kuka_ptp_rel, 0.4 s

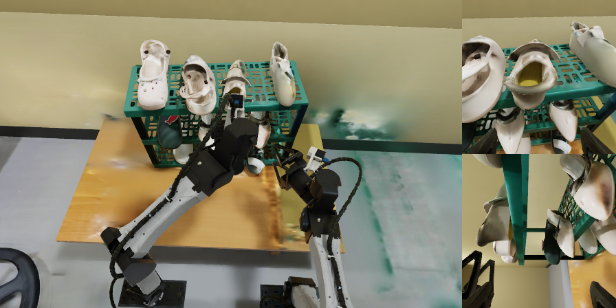R joints -2 58 47 5 -37 80, 343 -142 343, 82 57 -8, 0 -14 -99, 93. L joints -46 96 112 -37 -42 -14, 395 -16 445, 96 -3 -26, -3 -100 -1, 80. Camera -89 -14 998, 55 1 -83, 4 -100 2

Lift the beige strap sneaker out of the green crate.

R: PTP_REL {A1 0.00, A2 0.02, A3 -0.15, A4 -0.17, A5 0.01, A6 0.01}
R: GRIP(93.0)
L: PTP_REL {A1 5.75, A2 4.09, A3 2.08, A4 5.28, A5 5.98, A6 2.61}
L: GRIP(78.7)
